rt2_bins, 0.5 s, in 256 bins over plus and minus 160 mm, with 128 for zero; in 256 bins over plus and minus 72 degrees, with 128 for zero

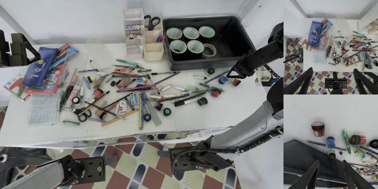R 325 -447 90, 17 11 -98, -64 77 -3, 58. L 280 271 305, 47 -2 -88, 0 -100 2, 93. Camera 47 -2 564, 39 -7 -92, -10 -99 3

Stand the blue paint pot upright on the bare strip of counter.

0 128 128 125 128 128 128 98 128 128 128 128 128 128 0
